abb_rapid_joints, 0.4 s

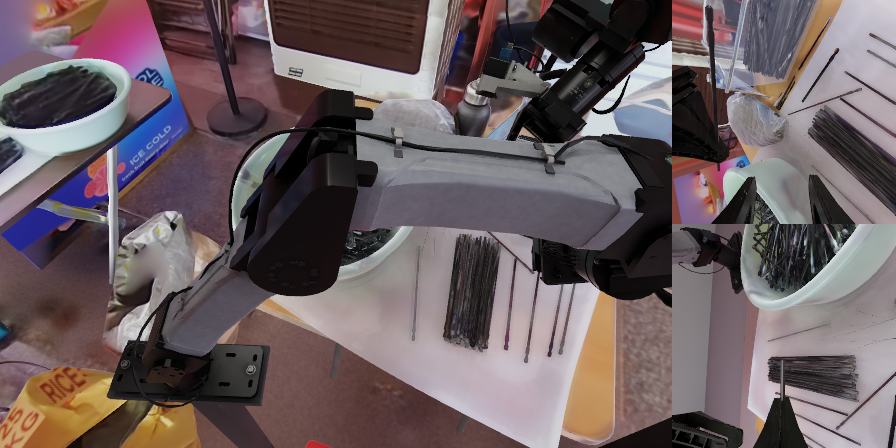R joints 39 117 105 -69 -49 -17, 248 -34 190, -38 65 -65, 72 -23 -65, 2. L joints -88 128 119 -70 -50 2, 146 -63 180, 77 -9 -63, -64 -14 -75, 39. Camera -185 172 574, 63 5 -78, 5 -100 -3
T_ROB_R: MoveAbsJ [39.4,116.8,105.3,-68.5,-48.5,-17.3], vmax, fine, tool0;
T_ROB_R: g_MoveTo 2.4;
T_ROB_L: MoveAbsJ [-87.7,127.7,119.3,-70.4,-49.7,1.6], vmax, fine, tool0;
T_ROB_L: g_MoveTo 39.2;

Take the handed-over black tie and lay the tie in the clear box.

T_ROB_R: MoveAbsJ [31.5,115.9,109.7,-74.0,-42.5,-27.8], vmax, fine, tool0;
T_ROB_R: g_MoveTo 0.0;
T_ROB_L: MoveAbsJ [-87.4,134.4,124.8,-70.9,-42.1,-16.8], vmax, fine, tool0;
T_ROB_L: g_MoveTo 50.6;
